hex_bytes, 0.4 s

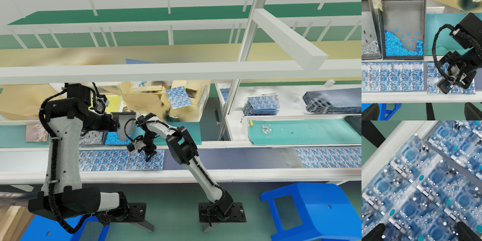R -231 770 404, -37 82 -44, -66 10 74, 79. L -330 499 403, 0 89 46, 100 1 -1, 94. Camera 793, -2 76 65, 100 2 0

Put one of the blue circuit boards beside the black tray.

7F78027FE80180780145D800800800800800800000
